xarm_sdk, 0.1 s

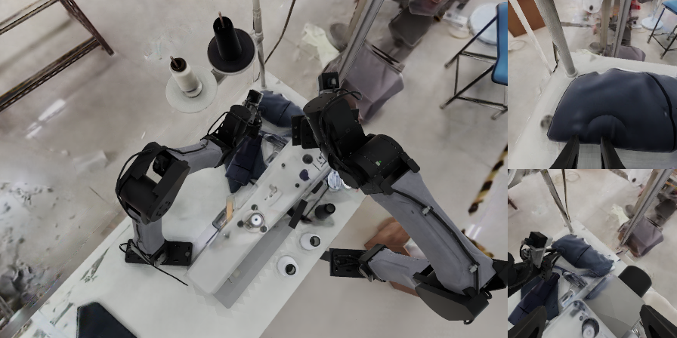R 327 -110 306, 70 10 -71, 14 -99 1, 90. L 458 41 51, 76 -37 -54, -44 -90 -1, 23. Camera 48 5 890, 25 4 -97, 5 -100 -2
right.set_servo_cartesian([326.5, -109.9, 305.6, 179.2, -45.0, 8.8])
right.set_gripper_position(827)
left.set_servo_cartesian([457.7, 40.9, 51.5, -179.1, -57.3, -26.9])
left.set_gripper_position(208)

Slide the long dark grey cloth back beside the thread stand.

right.set_servo_cartesian([326.7, -109.8, 305.5, 179.2, -45.0, 8.7])
right.set_gripper_position(829)
left.set_servo_cartesian([460.6, 39.8, 60.5, -179.8, -58.8, -26.3])
left.set_gripper_position(195)
